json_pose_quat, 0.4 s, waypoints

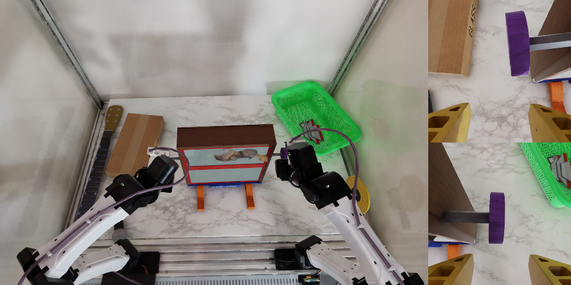R 263 -243 247, 67 -1 -74, 4 -100 6, 44. L 243 182 235, 65 3 -76, -8 -99 -11, 43. Camera -104 1 986, 52 0 -85, -2 -100 -1
{"right": {"position": [0.263, -0.243, 0.247], "rotation": [0.020, 0.934, 0.031, 0.357], "gripper": 0.044}, "left": {"position": [0.243, 0.182, 0.235], "rotation": [0.039, -0.936, 0.056, -0.344], "gripper": 0.043}}

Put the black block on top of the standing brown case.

{"right": {"position": [0.239, -0.265, 0.285], "rotation": [0.027, 0.907, -0.060, 0.415], "gripper": 0.051}, "left": {"position": [0.218, 0.198, 0.257], "rotation": [-0.021, -0.949, 0.018, -0.313], "gripper": 0.044}}
